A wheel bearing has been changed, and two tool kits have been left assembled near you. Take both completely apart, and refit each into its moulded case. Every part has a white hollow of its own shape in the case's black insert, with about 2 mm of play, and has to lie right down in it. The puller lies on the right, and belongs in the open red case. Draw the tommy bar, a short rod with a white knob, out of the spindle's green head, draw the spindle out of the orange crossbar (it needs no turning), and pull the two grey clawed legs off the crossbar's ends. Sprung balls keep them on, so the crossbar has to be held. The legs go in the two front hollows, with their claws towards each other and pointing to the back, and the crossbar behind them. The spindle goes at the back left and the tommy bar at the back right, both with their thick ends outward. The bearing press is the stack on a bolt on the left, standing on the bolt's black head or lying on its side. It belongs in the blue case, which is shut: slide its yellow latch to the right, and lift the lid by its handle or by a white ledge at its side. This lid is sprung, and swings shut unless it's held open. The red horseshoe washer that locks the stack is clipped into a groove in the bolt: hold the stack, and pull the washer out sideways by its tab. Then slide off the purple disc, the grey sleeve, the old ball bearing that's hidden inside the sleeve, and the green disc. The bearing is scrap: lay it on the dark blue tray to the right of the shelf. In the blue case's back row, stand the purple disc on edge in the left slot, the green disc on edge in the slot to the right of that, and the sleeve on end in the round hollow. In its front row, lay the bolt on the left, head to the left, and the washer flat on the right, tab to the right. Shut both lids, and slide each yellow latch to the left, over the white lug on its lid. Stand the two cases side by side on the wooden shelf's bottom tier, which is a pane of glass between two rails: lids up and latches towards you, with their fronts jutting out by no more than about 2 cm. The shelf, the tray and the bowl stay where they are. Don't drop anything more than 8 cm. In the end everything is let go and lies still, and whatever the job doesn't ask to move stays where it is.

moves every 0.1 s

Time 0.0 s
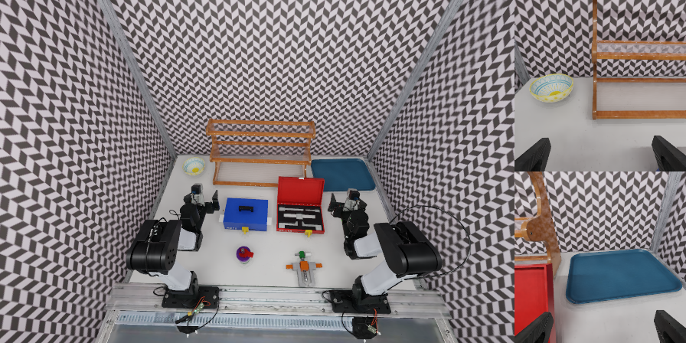C550 R593696379514512598599497486094 L442695386508514599600497493093

R496507494493497497500 L506508490491503500500
R492515488486494494500 L512516481483506499500
R482525470474486486489 L527523453466514500486
R474538456462478479489 L541534430450521501486
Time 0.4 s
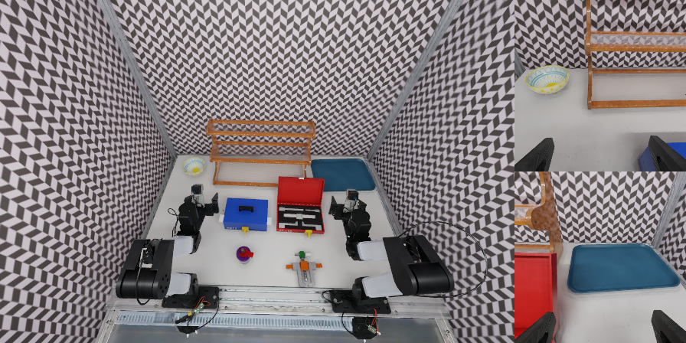C550 R591696375510522597599490492086 L445693379513526596599496488083

R467544446456471473485 L550534415442527505481
R464549441452467470490 L555533406436530510488
R463547441453464469486 L558528396433533517483
R464540439455462470491 L559518387434535523489
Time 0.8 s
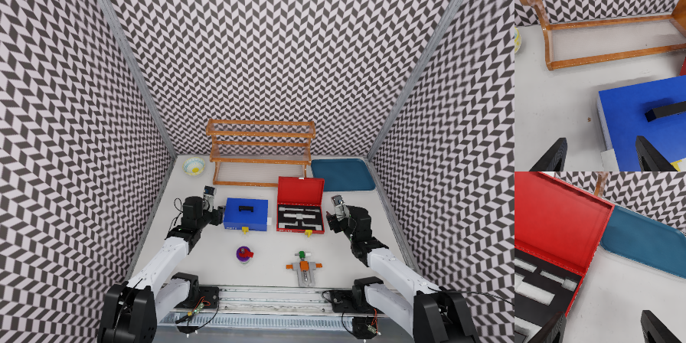C550 R582700364494550586593470523070 L458695367528556578595493471063

R466536439458461470487 L557511382437535530483
R468530439461461471491 L548509382440533537488
R470526440464460472487 L534511393449527540485
R473523441465460473491 L517512411459520541491
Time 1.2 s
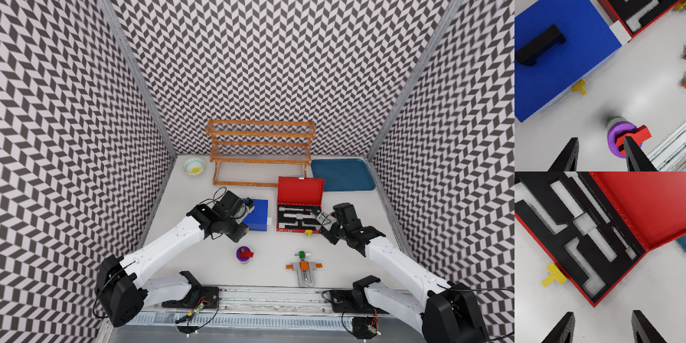C550 R567708348484584552560466572051 L485694335527594522573494432040

R475521442466460474487 L500511438473510533492
R476518444467461474491 L496501462485505523500
R479515447470463476488 L491497480493500514500
R482512450472465478492 L490496490496498509500
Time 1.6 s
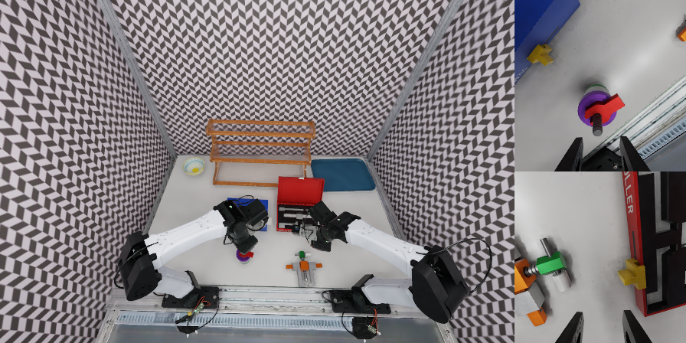C550 R556714334491598518518484597035 L488696323508600505568498426035

R490508462479474484493 L490497494498498506500
R493504472484481489500 L492497496498498505500
R499500482490490494500 L494497497499499504500
R501498487493494496500 L494497497499499503500
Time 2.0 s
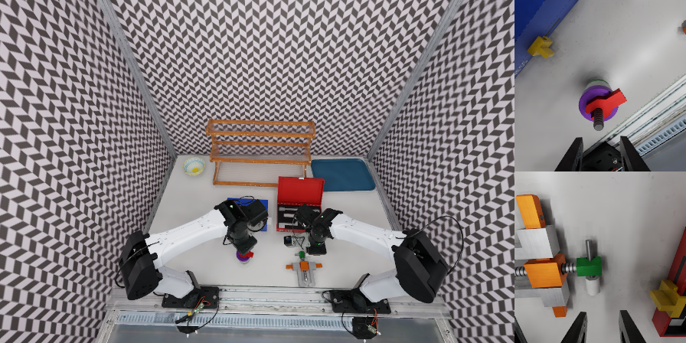C550 R553716329500600505500495600030 L487696323505600504569499427035

R502498490495496498500 L495497498
R502498492495497498500 L496498498
R501498492496498499500 L498498499
R501497493496498499500
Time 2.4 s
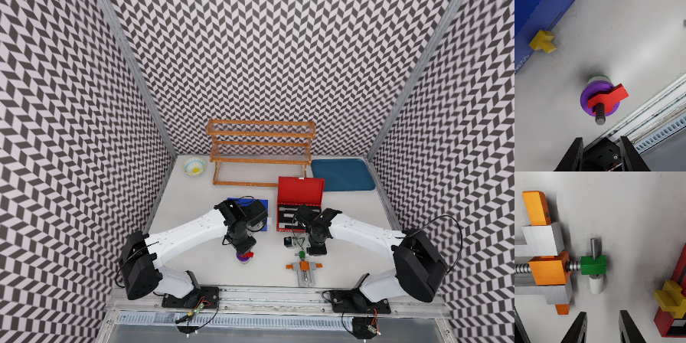C550 R553716328500600503498497600030 L485696322503600503569500428034

R501498494496499499500
R501498496
R500500497
R501500498
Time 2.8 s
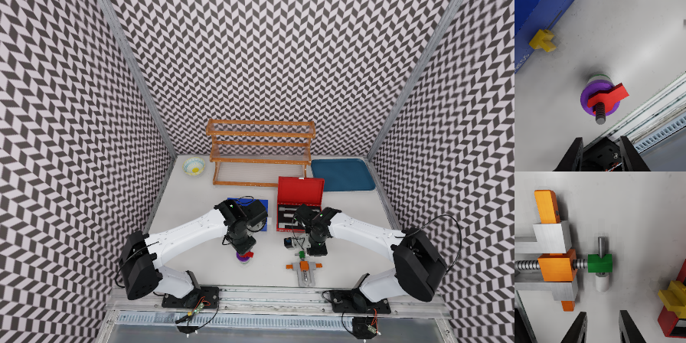C550 R553716326501600500497500600030 L485696322503600503569500428034

hold
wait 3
R498508501501499500500 L501507501
R496515501 L501515501
R496522501 L500522501
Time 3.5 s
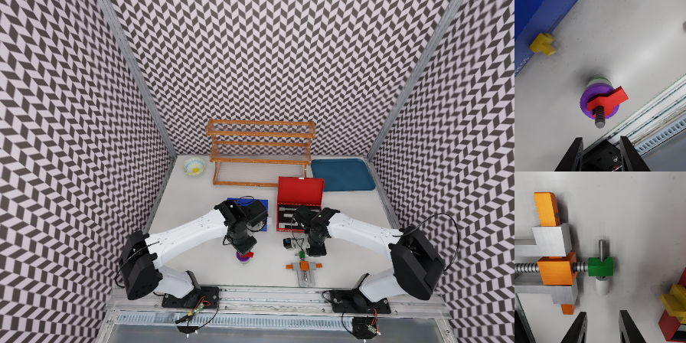C550 R552717326501600500496500600030 L486696323504600504569500428034

R497526499 L498528499
R498524500 L498526500
R498521502502500501500 L500523501
R498518503 L500521502
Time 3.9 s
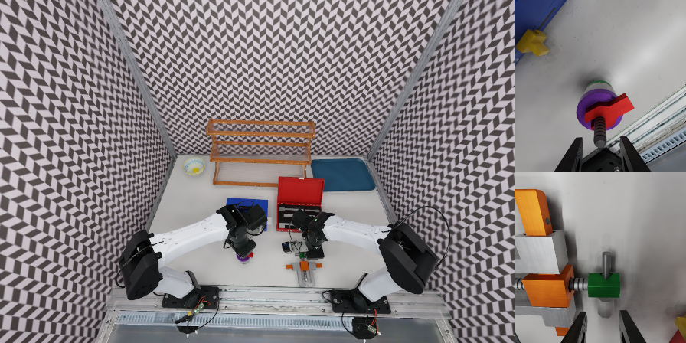C550 R552724326502600499495501600030 L486703322505600504569500428034

R499517502 L499520501
R500512501 L498517500
R501508501 L498513499
R501505501 L497510499
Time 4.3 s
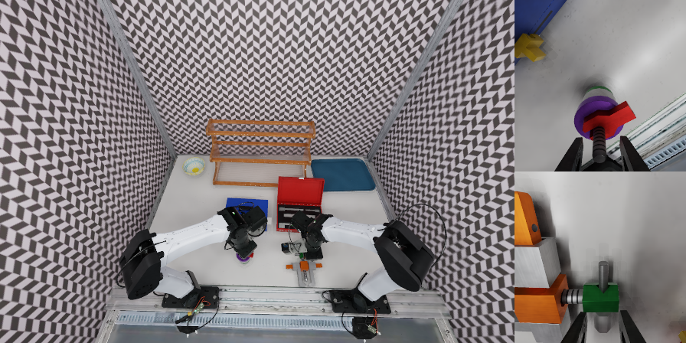C550 R551726326501600500495500600030 L487705323506600505569499428034

R502504500 L496509499
R503504499 L495509498498500503500
R503504499 L495509498498500503500
R503504499 L496508498498500503500
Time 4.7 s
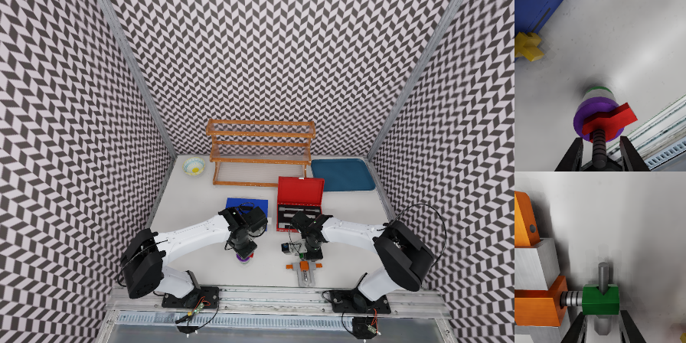C550 R551727326501600500495500600030 L486706323504600504569500428034

R502502500 L497505499
L499502500
hold
hold
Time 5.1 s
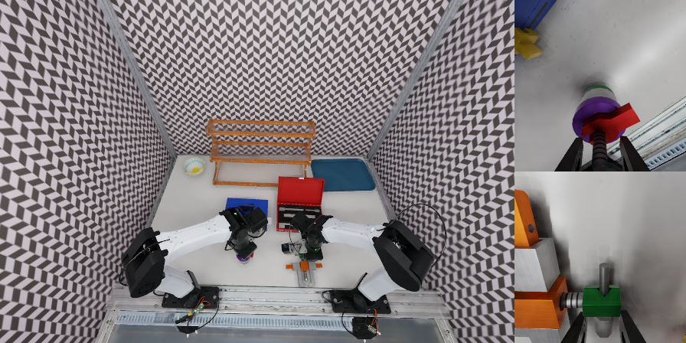C550 R551727326501600500495500600030 L486707322503600503569500428034

R501500500500500500477 L499500500500500500466
R501500500500500500477 L499500500500500500466
R501500500500500500489 L499500500500500500487
R500500499500500500493 L500500499500500499490
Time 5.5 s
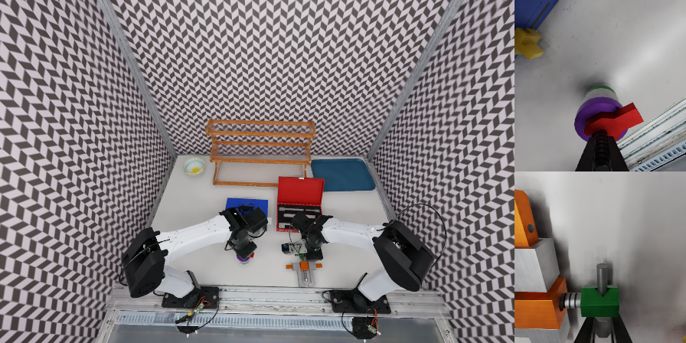C550 R551728326501600500495500600015 L486707323503600504569501428011

R500500499500500500493 L500500499500500499490
R500500500500500500493 L500500499500500499490
hold
hold
R505500500 L500493499
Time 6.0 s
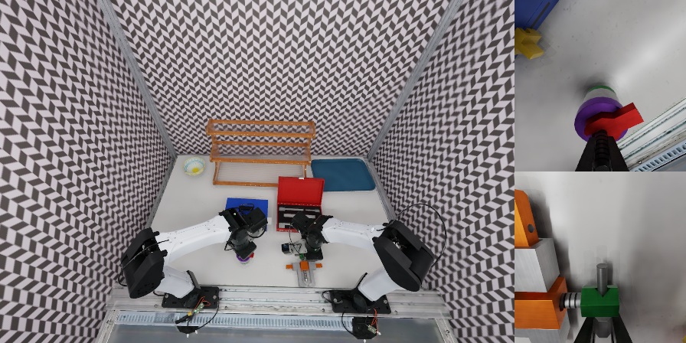C550 R551728326501600500495500600015 L486707323503600504569501428011

R511500500 L500485499
R517500500 L499473499499500501490
R524500500 L498460499
R526499500 L497460503501498499490
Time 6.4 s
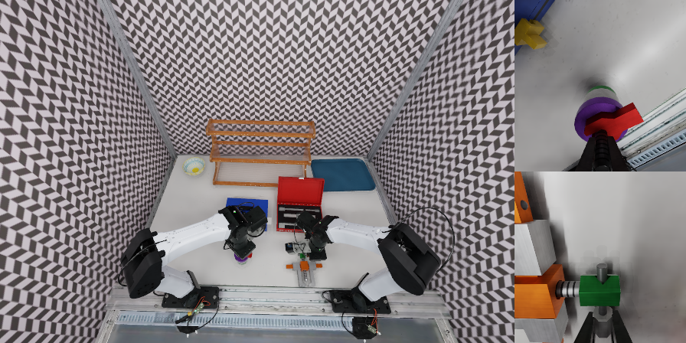C550 R556728326499600500497500600015 L484703322501600502569501428011

R527499501500497498490 L494468507502497497490
R524499500500497498490 L475485510502491498490
R522498500500497498490 L461494514501487498490
R515498499500497498490 L458502514502487498490
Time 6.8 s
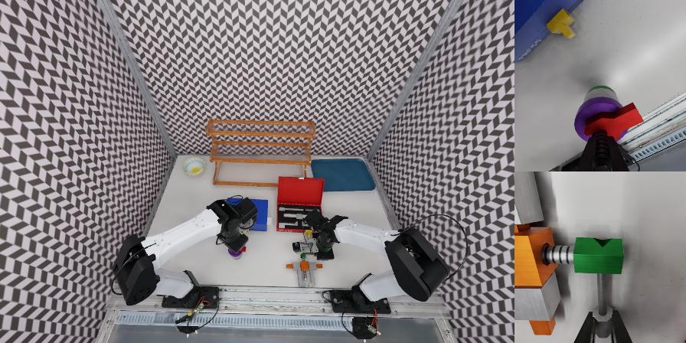C550 R562728327499600501497499600015 L476700326502600502578500437012

R509498499500497498490 L462506512502489499490
R504498499500497498490 L480507509503495498490
R503498499 L494506509504499497490
R503498498 L504504508504502497490
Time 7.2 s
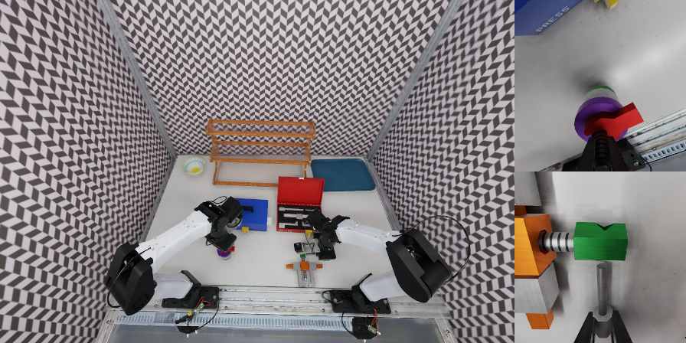C550 R564728327501600501496499600015 L467706326500600501582501443012

R502498499 L506502508505502497490
R501498499 L506501508504501497490
L505502507504500497490
L505500506503500498490
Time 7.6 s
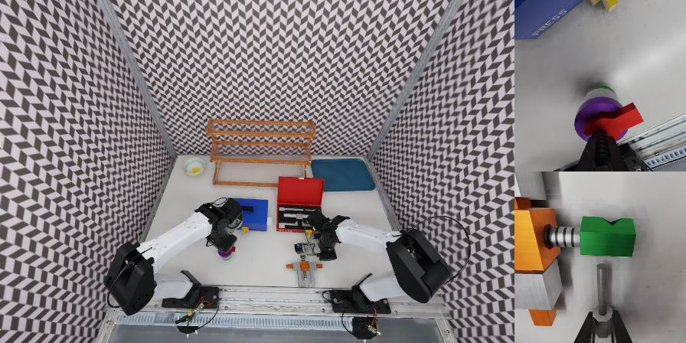C550 R564728326502600500495500600015 L467707327501600502582500443012

L503500505503500498490
L504500505
L504499506
L504500506
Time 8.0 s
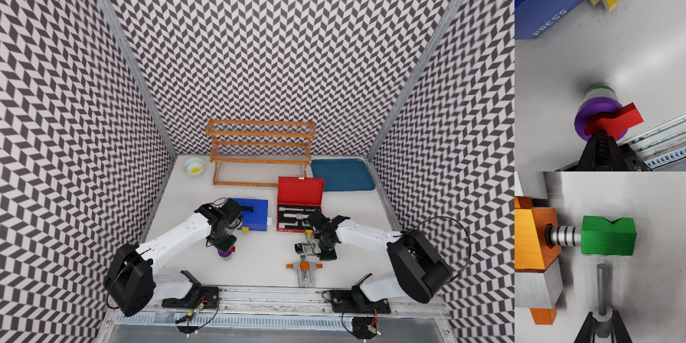C550 R564727326502600500495500600015 L467707327501600502582500443012

L504500506
L504499506
L504500505
L504500505
L504500505
L504500505
L504499505
L503499504
L501499502
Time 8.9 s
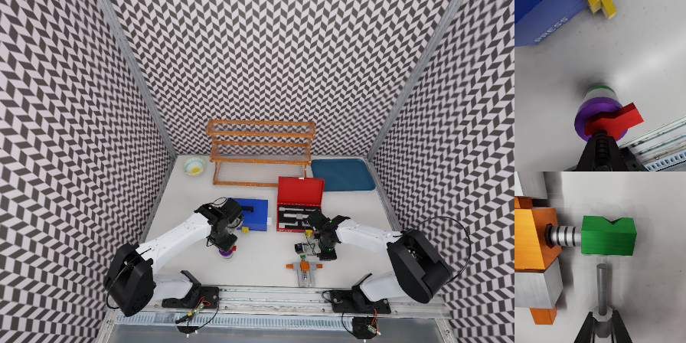C550 R564727326502600500495500600015 L468707328502600504582500443012

hold
hold
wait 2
R501493501 L500499500500500500523
R503486501 L500499500500500500524
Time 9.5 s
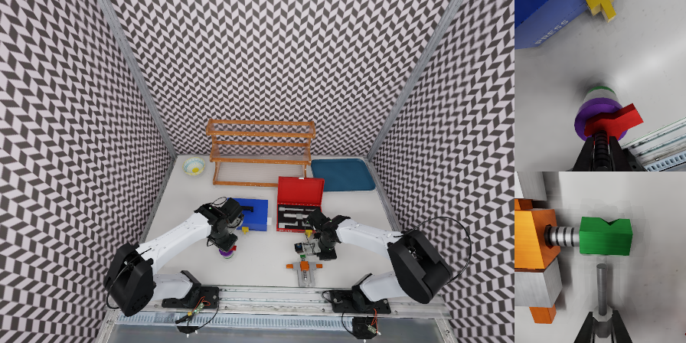C550 R564727326501600501495499600015 L468707328503600504582500443015

R505475512499501500490 L500499500499500501519
R507468523 L497500496
R508467541497502499490 L495490493497500502500
R508472551496502498490 L494480492497500502500
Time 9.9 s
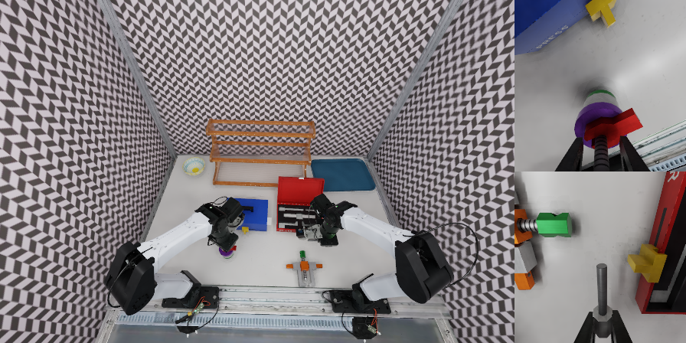C550 R565716337499600505499495600015 L469707329503600505582500443034

R509483558494502498490 L499467492499502500500
R509491561494502498490 L504459491501503498500
R508501561494501499490 L527461488507511489500
R507509560495501499490 L549467484511519481500
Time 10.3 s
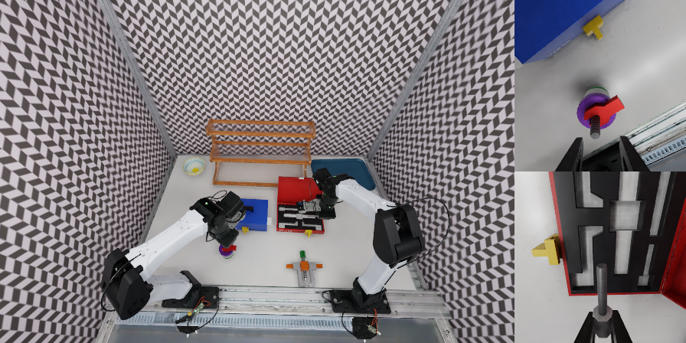C550 R568710364500600505505495600015 L473695328509599510578499437034

R505520547495501499490 L574480483517527471500
R504526537495501499490 L591489489521531463500
R503528517495500499490 L599502491523533459505
R502526507496499500490 L603506492524536456505
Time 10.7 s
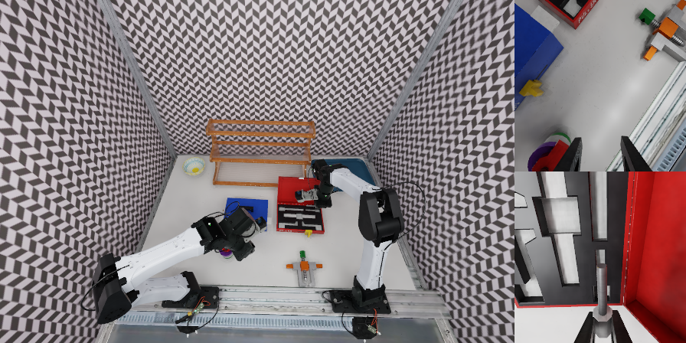C550 R569715376501600503507497600015 L496697321543589517552491415037

R501518500497499500490 L603510493525536455505
R500514498 L602510493526536453500
R501514497497499500490 L592510493524533456500
R501514496496499500490 L584508493523530457500
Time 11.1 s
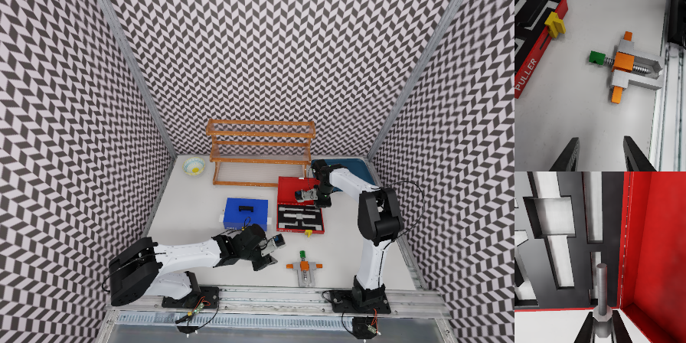C550 R569716377501600504507496600015 L516709318568573511525492403041

R501514495496499500490 L562512491517524467500
R501514495496499500490 L542516488511519477500
R501512495497500500490 L526501490508513483500
R501508496 L519483494507509486500
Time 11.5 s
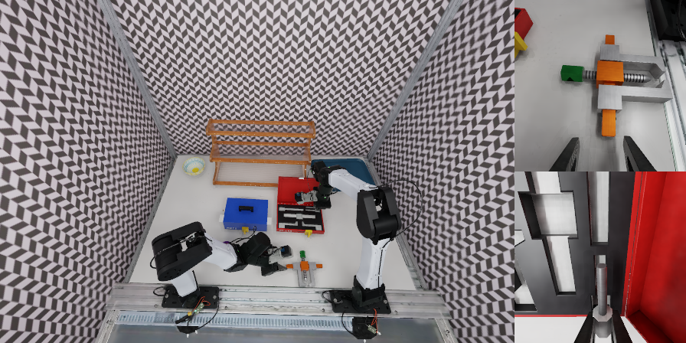C550 R569719376501600501506499600015 L527722316580560503506497400041

R500503498 L515476496506506487500
L510483494503505491500
L507487494502504493500
L506490493501504495500
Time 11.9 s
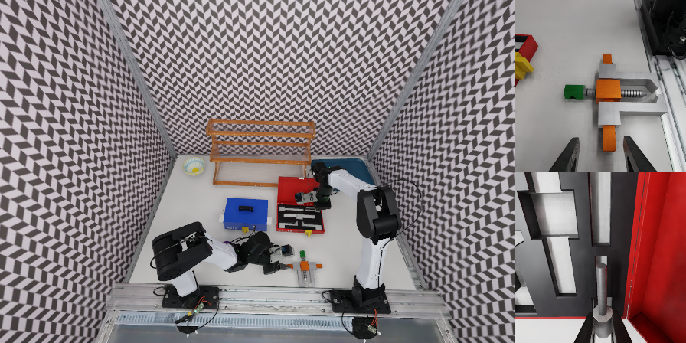C550 R569719376501600501506499600015 L530718316584554502503499400041

L504493494501503496500
L502496495
L500498498
hold
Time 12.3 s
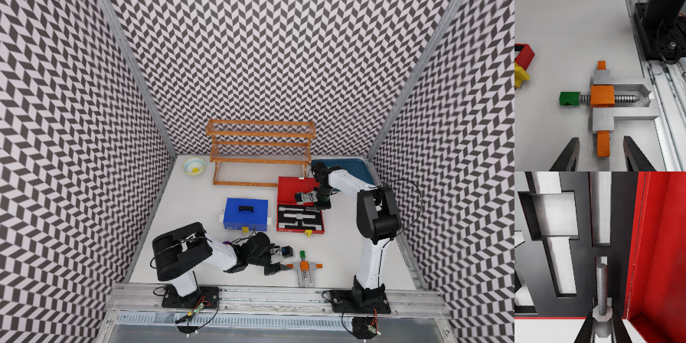C550 R569719376501600501506499600015 L531717314586552501501500400041

hold
hold
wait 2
R502502500 L501506500
R503505499 L503511499
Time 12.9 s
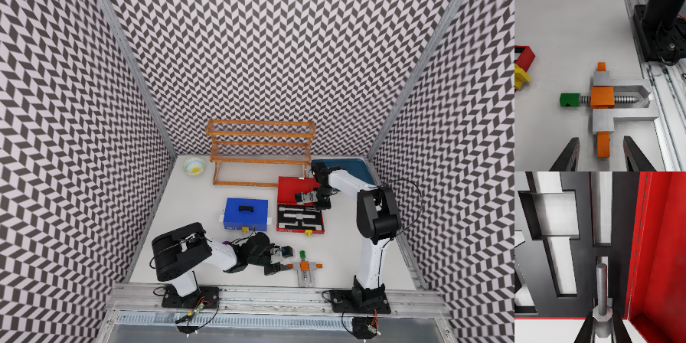C550 R569720376501600501507499600015 L531716314586551501501500400041

R503504500 L504518498
R502502501 L503524498
R500500502 L502522499
R500500502 L503517502
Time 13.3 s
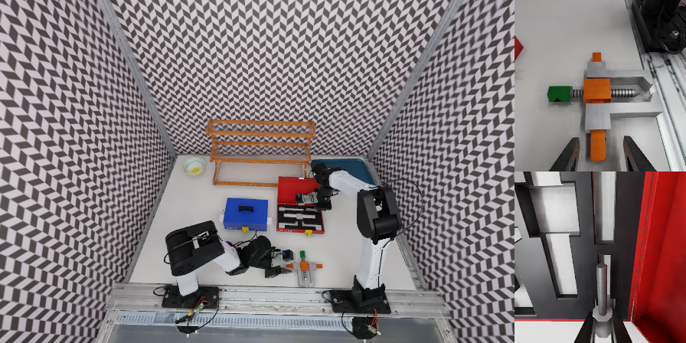C550 R570720375501600500507500600015 L532722313585552499499500400041

L504513503
L503514503
L502511503
L501508503
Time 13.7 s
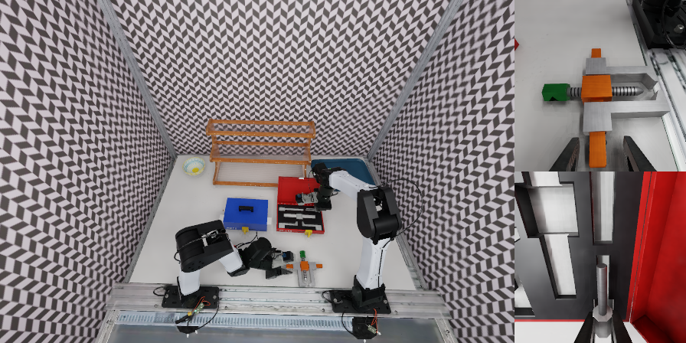C550 R570720376501600501506499600015 L532725313586551499499500400041

L500505503
L500506502
L499507502499498502500
L499508502499498503500
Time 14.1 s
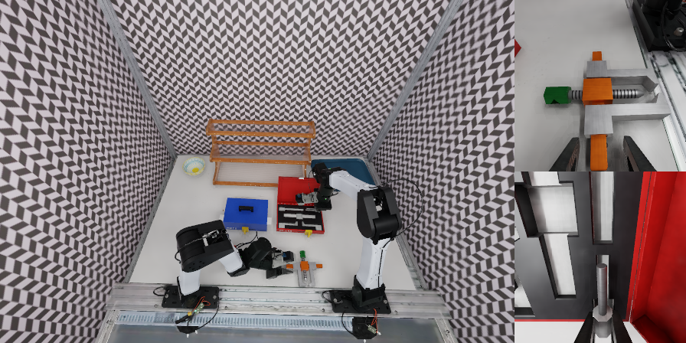C550 R570720376501600501506499600015 L533725313586550500499501400041

L499507502499498502500
L499505502
L500503501
hold
